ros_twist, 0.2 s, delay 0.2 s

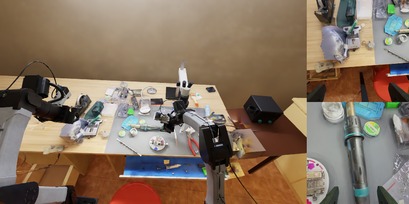R 449 -73 57, 16 62 -77, 99 -10 12, 57. L 276 358 304, 45 0 -89, 0 -100 0, 92. Camera -73 -43 798, 70 4 -71, 9 -100 3

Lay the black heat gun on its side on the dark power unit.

right_twist: {linear: {x: 0.002, y: 0.003, z: 0.002}, angular: {x: 0.00, y: 0.00, z: 0.00}}
right_gripper: {position: 0.056}
left_twist: {linear: {x: 0.000, y: 0.000, z: 0.000}, angular: {x: 0.00, y: 0.00, z: 0.00}}
left_gripper: {position: 0.092}
